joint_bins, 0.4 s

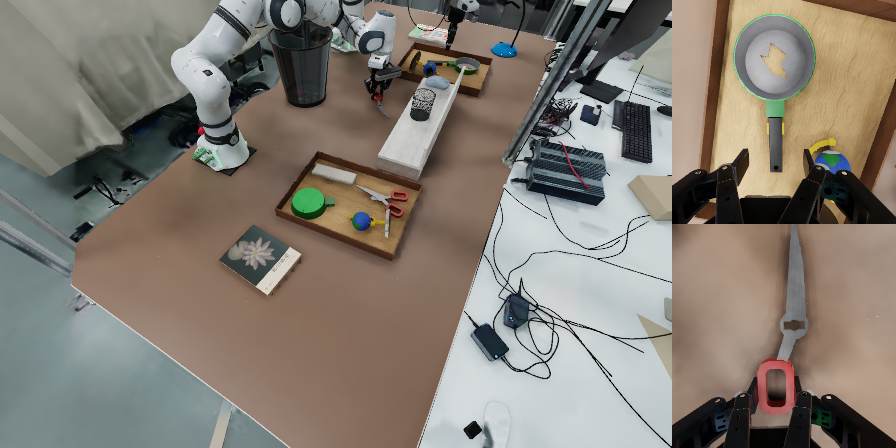R joints 70 55 -10 -75 11 128 96, 343 131 15, 0 1 -100, -62 -78 -1, 40. L joints 6 11 -4 -131 1 141 -14, 529 548 116, -1 -1 -100, 26 -97 0, 65. Camera 839 -1129 866, -29 49 -82, 87 49 -1

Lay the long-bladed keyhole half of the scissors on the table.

128 128 128 128 128 128 128 0 129 136 129 130 129 135 129 191
